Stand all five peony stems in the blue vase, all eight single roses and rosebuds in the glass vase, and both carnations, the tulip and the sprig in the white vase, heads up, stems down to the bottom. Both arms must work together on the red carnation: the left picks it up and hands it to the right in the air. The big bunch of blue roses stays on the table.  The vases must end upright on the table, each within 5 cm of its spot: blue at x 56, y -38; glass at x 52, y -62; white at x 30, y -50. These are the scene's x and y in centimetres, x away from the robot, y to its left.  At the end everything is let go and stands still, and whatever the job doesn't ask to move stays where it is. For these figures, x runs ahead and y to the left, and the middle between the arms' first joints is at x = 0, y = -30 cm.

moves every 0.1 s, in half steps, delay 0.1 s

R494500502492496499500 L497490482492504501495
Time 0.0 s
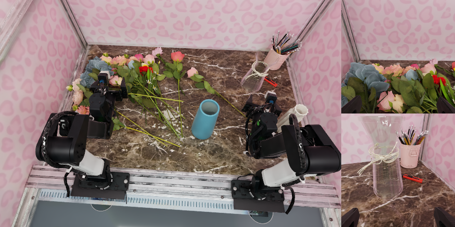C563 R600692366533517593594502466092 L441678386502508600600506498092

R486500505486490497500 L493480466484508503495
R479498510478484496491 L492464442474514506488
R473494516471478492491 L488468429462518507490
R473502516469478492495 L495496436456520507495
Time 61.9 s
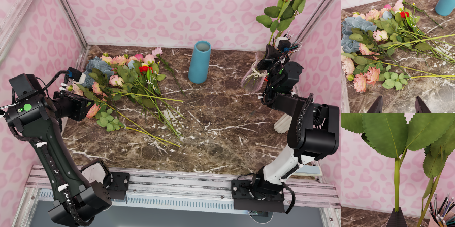C563 R600656409496494600600496504000 L433652342527573563591502458041

hold
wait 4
R500498500500500500532
R500498500500500500532
R500498500500500500521
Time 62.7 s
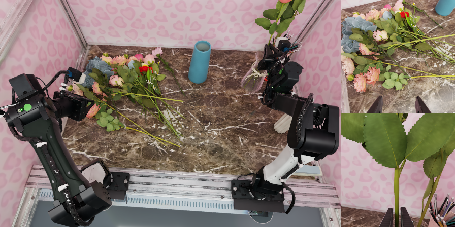C563 R600656409496494600600496504021 L433652342527573563591501458041

hold
hold
hold
R501494486
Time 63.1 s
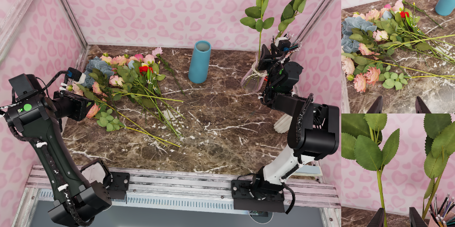C563 R600656409496494600600496504032 L433652342527573563591501458041

R502492470
R504488444
R504482421
R506476417
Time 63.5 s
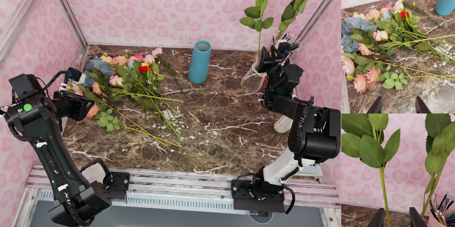C563 R600656404496494600600496504032 L433652342527573563591501458041

R508478425
R505490439
R502504452494498502500
R503510460494498502500
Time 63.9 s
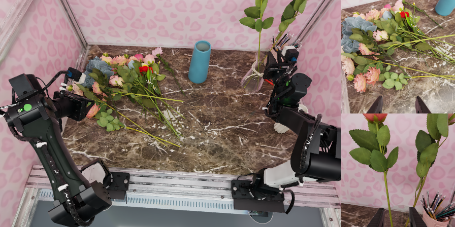C563 R600650392497491600600495503032 L433652342527573563591501458041

R503510466494498502500
R504510470494498502500
R504508472494498502500
R502508478494498502500
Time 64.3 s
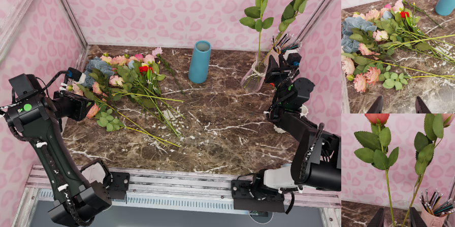C563 R601650388497491600600495503032 L433652342527573563591501458041

R502510480494498502500
R502510480494498502500
R504512476494498502500
R502510480
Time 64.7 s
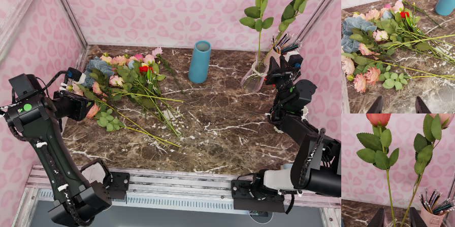C563 R601649386496492600600495503032 L433652342527573563591501458041

R503510484
R501512490
R501514492494500502500
R501514492494500502500
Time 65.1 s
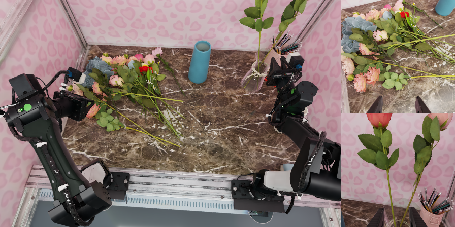C563 R601649385496491600600495504032 L433652342527573563591501458041

R503512492
R504510494
R502506496
R500504498
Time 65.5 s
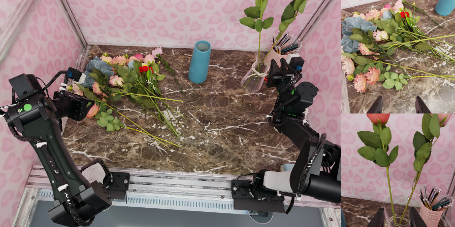C563 R601650384496493600600495503032 L433652342527573563591501458041

hold
hold
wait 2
R506500477498502502500
R513500455492506503500
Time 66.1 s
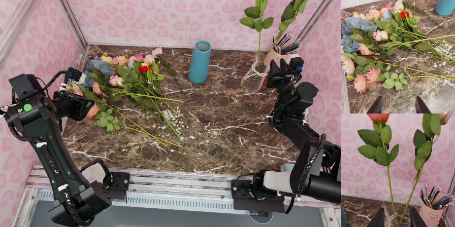C563 R601651383496494600600496504032 L433652342527573563591501458041

R517500430488508505500
R518502420486510505500
R518514422480508506500
R520530426475508508500
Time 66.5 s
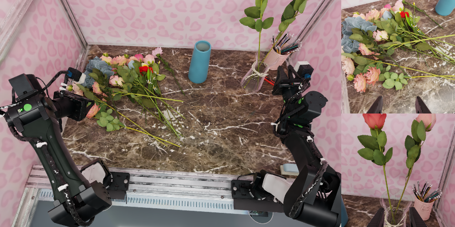C563 R604647372502495600600496498032 L433652342527573563591501458041

R520538426471508510500
R516544427471508510500
R516554429469508510506
R518564428467508511506
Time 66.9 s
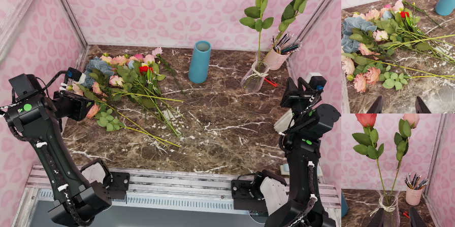C563 R609646358509502600600498491033 L433652342527573563591501458041

R521568432465506511500
R519580438465506511511
R518586442467504511512
R514586449469504510506
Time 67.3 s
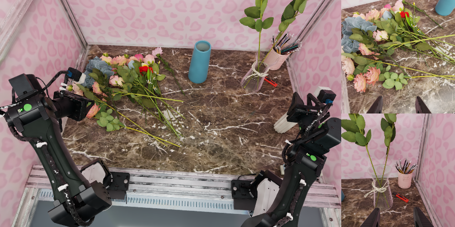C563 R614652345518513598598501482045 L433652342527573563591501458041

R515596457469504510515
R513596465471502508515
R514592471474502506508
R507564483482500503500
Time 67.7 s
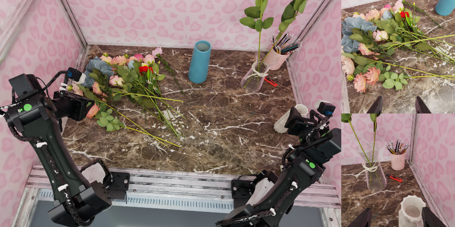C563 R619667336524529593596504474063 L433652342527573563591501458041

R505552488486498501513
R507544489488498499513
R511546489488500499507
R509544491488500501500
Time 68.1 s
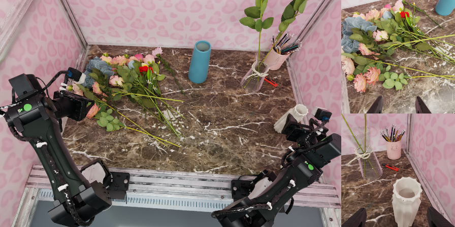C563 R621674334526535590596504471075 L433652342527573563591501458041

R506538494488498501500
R504526496492498501500
R504522498492498499505
R502524498494498500505
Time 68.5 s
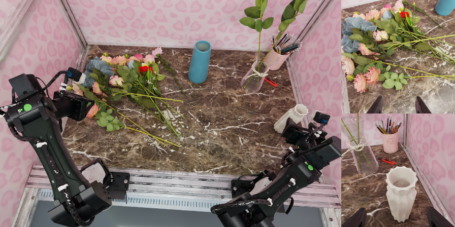C563 R622678332527538589595503469076 L433652342527573563591501458041

R504526498492498501500
R506526496492498501500
R506524496492498501500
R504520498494498500500
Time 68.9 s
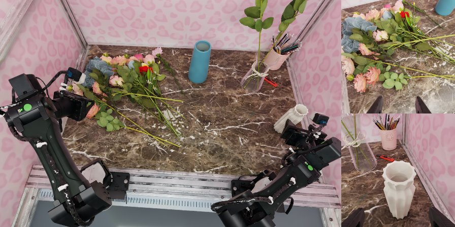C563 R624681331528540587595503468079 L433652342527573563591501458041

R498516500
R496512502
R498508502
R498508502
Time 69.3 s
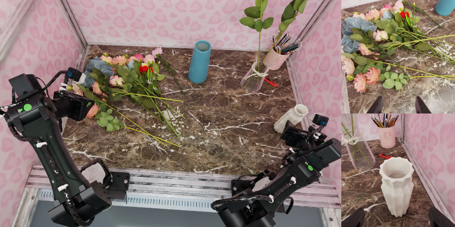C563 R624682331528541587595503468079 L433652342527573563591501458041

R498508502
R498506502
R498504502
hold
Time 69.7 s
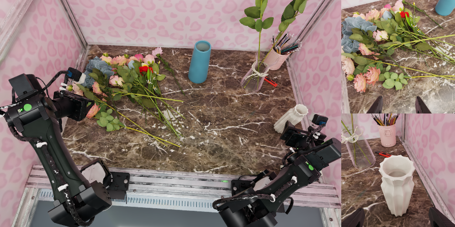C563 R624683331527542587595503469079 L433652342527573563591501458041

hold
hold
R503504514
R506510526
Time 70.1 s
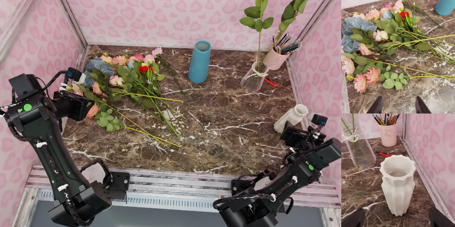C563 R623683331527542587595503469079 L433652342527573563591501458041

R513516541
R522514546502506498500
R529504544504510494500
R533494538507512491500
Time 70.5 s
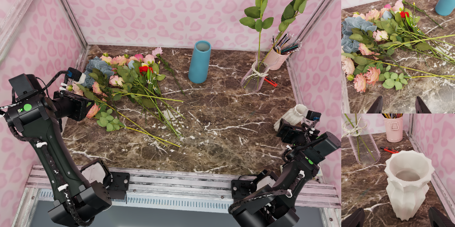C563 R622689338520546586596505474079 L433652342527573563591501458041

R533486532509512491500
R530488528509512491500
R526486524508510493500
R522486520508510493500
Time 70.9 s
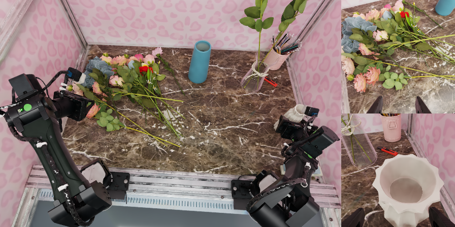C563 R625691342522546586596504473079 L433652342527573563591501458041

R520486519508508495500
R520486521508508495500
R518490519506508496500
R515488515506508496500
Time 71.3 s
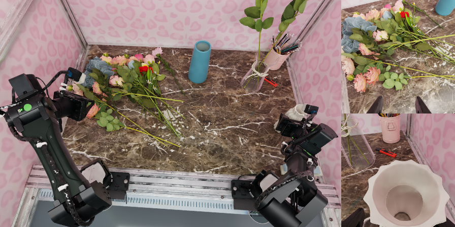C563 R626692345523546586596504472079 L433652342527573563591501458041

R515482509506508496500
R514482505506508498500
R512484505506508498500
R512484505506506498500
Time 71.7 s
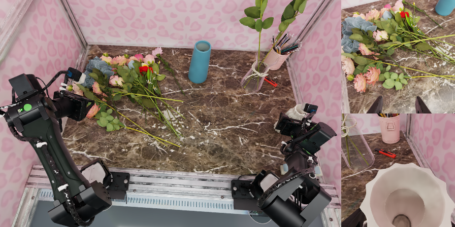C563 R626692346524545586596503472079 L433652342527573563591501458041

R512484505506506498500
R510488503504506498500
R508490503
R504492502
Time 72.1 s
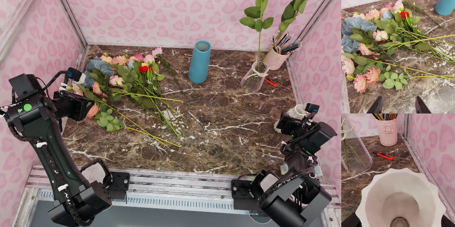C563 R627691346526543586595503469079 L433652342527573563591501458041

R502494502
R502496502
R500494502
R500496502
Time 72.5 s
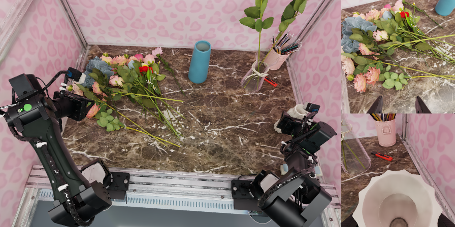C563 R628691346527543586595503469079 L433652342527573563591501458041

R500496502
R500496500
hold
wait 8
R500502500500498500460
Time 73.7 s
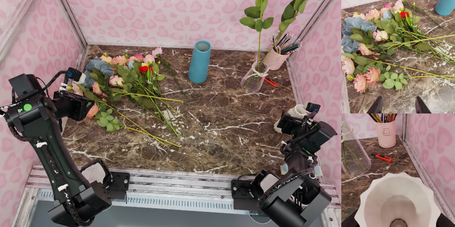C563 R628690346527543586595503469079 L433652342527573563591501458041

R500502500500498500460
R498502500500498502460
R496502502500498502460
R496502502500498502460
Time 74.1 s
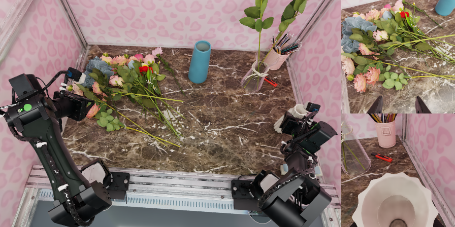C563 R628690346528543586595502469059 L433652342527573563591501458041

R496502502500498502460
hold
hold
hold
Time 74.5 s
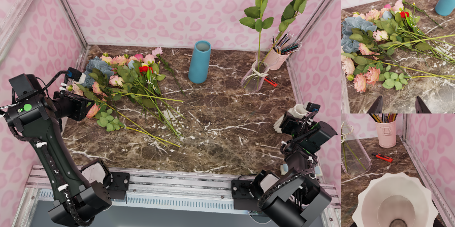C563 R628690346527543586595503469059 L433652342527573563591501458041

hold
hold
R500486498
R500468500
R500446500
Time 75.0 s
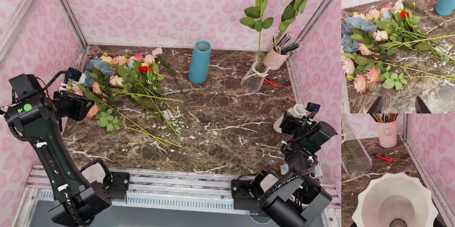C563 R627690346526544586595504469059 L433652342527573563591501458041

R500426500
R504418502506500494490
R506422504507500491490
R506444502507500491490
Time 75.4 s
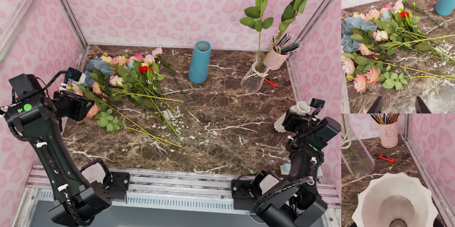C563 R627684346524547585595505470059 L433652342527573563591501458041

R504462502507500491490
R504466502507502491490
R506462504509502489490
R508458505511502487490
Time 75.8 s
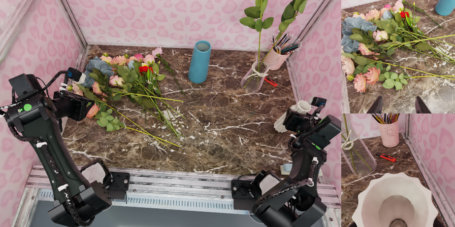C563 R626684346523549584595507470059 L433652342527573563591501458041

R512456505513502485490
R513458507511502485490
R511464507509502489490
R508474505507502491490
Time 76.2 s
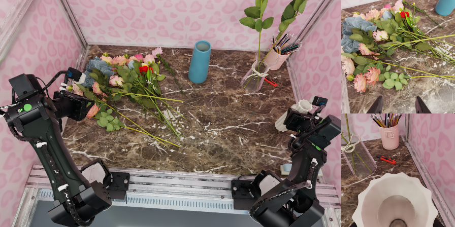C563 R626681346524546585595505470059 L433652342527573563591501458041

R508486501506502494490
R504496500
hold
R500508500
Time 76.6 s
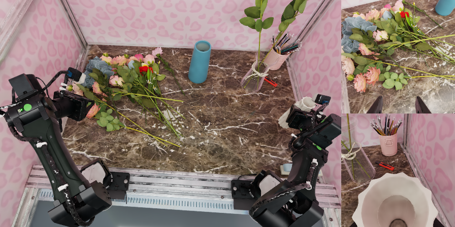C563 R628677347526542587595503470059 L433652342527573563591501458041

R500508498
R500508498
R498510498
R498510498
R498510498
R498510498
R498508498
R498508498
R498508498
R498506500
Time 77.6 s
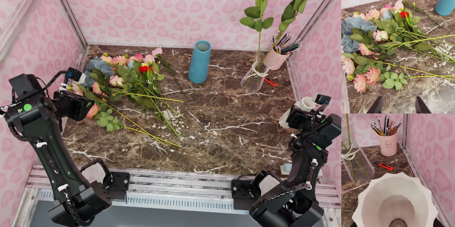C563 R628677347527542587595503469059 L433652342527573563591501458041

R498504500
hold
hold
R478502506498498500490
R459502511498496500490
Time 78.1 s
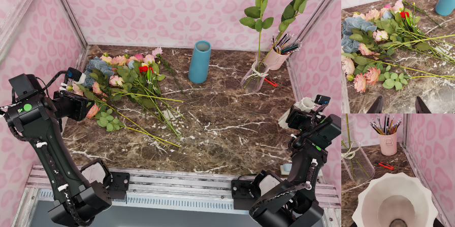C563 R628678347527543586595503469059 L433652342527573563591501458041

R433502515498492502490
R421502514500494504490
R431504511498498504490
R433508509496500504490
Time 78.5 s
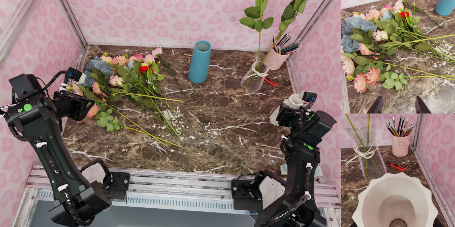C563 R616677350520541589597501478059 L433652342527573563591501458041

R437510511494502504490
R444508508496504504490
R443506510496504504490
R443506510498506504490
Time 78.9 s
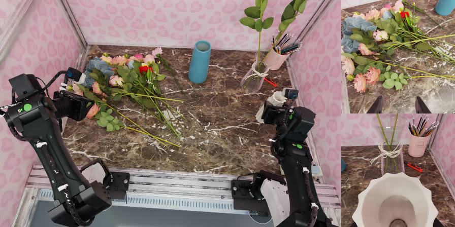C563 R602678353513542590599501485059 L433652342527573563591501458041

R447504510498506502490
R447502512498506502490
R447500516500508502490
R451496518502508502490
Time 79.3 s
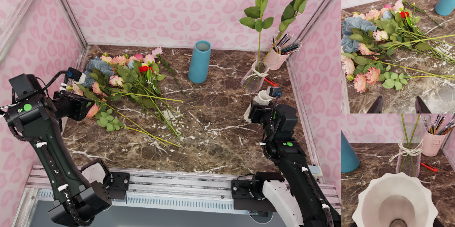C563 R589679355508545589600501491059 L433652342527573563591501458041

R448484522506508502490
R448474528508508501490
R450468530510508501490
R450470532514508503490
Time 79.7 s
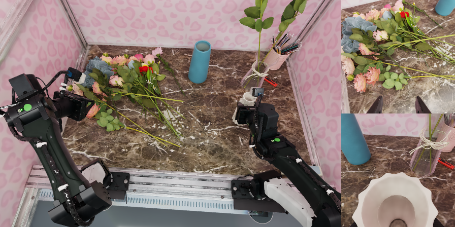C563 R576684356504549587600499496059 L433652342527573563591501458041

R456472531516510505490
R466474529516510505490
R486484523514510505490
R502488520514512505490
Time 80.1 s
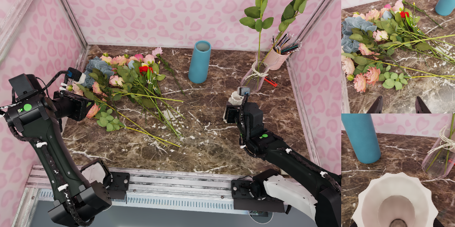C563 R567686359502549587600498499059 L433652342527573563591501458041

R509496515512512505490
R509504509508510503490
R510512503506510502490
R508508505506508502490
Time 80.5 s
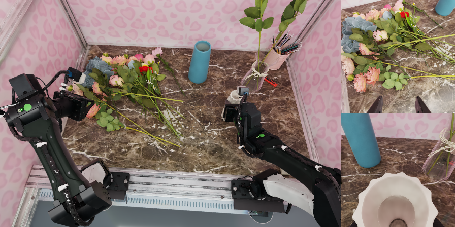C563 R567687360503546589600500497059 L433652342527573563591501458041

R508508505506508502490
R506508506506508502490
R506508506506508502490
R508508503504508502490
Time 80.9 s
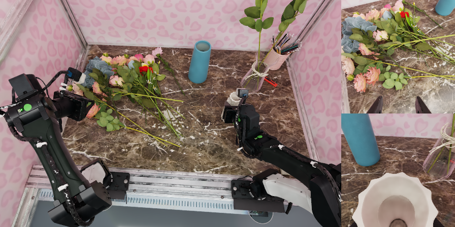C563 R567690360503545589600500496059 L433652342527573563591501458041

R508506501504506502490
R508506499502506500490
R508506499500506500490
R506506502498506500490
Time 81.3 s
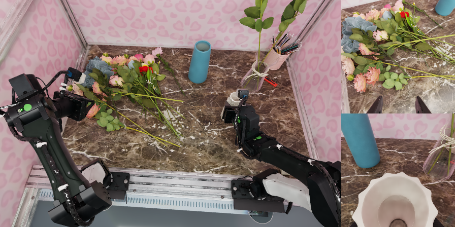C563 R567690361503543590600501496059 L433652342527573563591501458041

R508506499498506500490
R508506499498506500490
R506506500498506498490
R506504500
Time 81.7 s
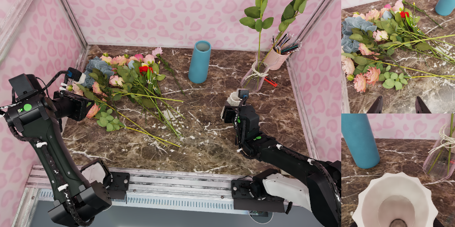C563 R567690361504543590600502495059 L433652342527573563591501458041

R504504500
R504504498
R502504498
R502504498
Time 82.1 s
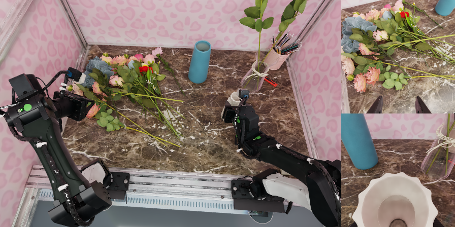C563 R568690361505542590600502493059 L433652342527573563591501458041

R502504500
R500504500
R500504500
R500504500
R500504500
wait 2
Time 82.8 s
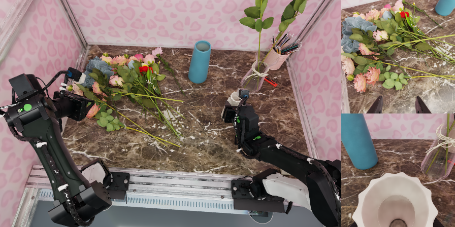C563 R568690361506543590600502493059 L433652342527573563591501458041

R502504498
R502504498
R500504498
R502504498
R502504498
R500504498
R500504498500500500534
R500504498500500500534
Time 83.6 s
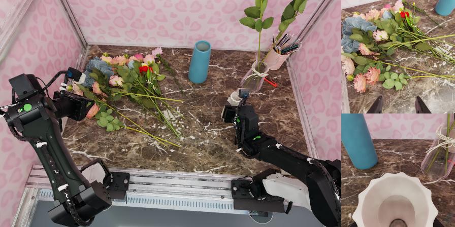C563 R568690361506543590600501493061 L433652342527573563591501458041

R500504498500500500529
R498504498
R498504498
R498504498
R498504498
R496494478
R497486456
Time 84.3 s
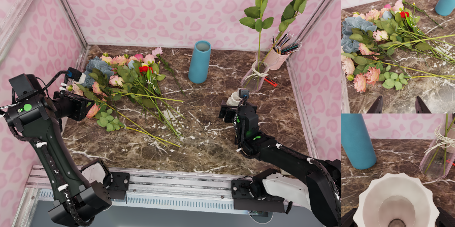C563 R568690361507543590600501492091 L433652342527573563591501458041

R497478442
R504480444
R508494451494504498500
R513510457490506497500
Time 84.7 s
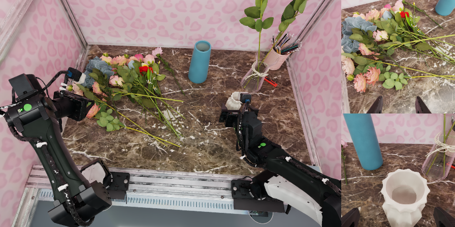C563 R566684354503539592600502496091 L433652342527573563591501458041

R513512463490506499500
R512510473492506499500
R510508477494506500500
R510504479496506500500
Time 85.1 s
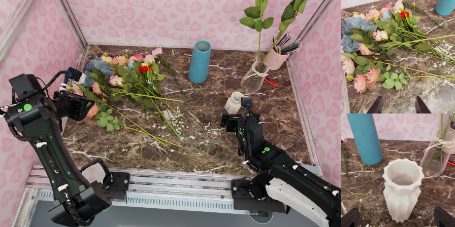C563 R566684349504542591600500496091 L433652342527573563591501458041

R508498479
R508494479500506502500
R506494479500506502500
R507498485
